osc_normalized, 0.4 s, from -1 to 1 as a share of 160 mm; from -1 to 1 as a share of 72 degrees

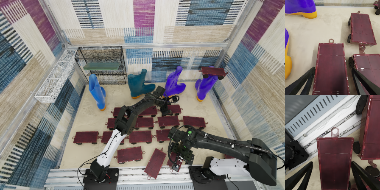R 70 -145 54, -20 12 -97, 55 84 -1, 92. L 416 -156 54, 0 -73 -68, -100 -1 2, 87. Camera -114 57 879, 63 0 -78, -2 -100 -2

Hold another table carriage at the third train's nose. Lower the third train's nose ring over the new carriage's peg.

[0.001, -0.001, -0.039, 0.000, 0.000, 0.000, -1.00, -0.004, 0.002, -0.023, 0.000, 0.000, 0.000, -0.86]
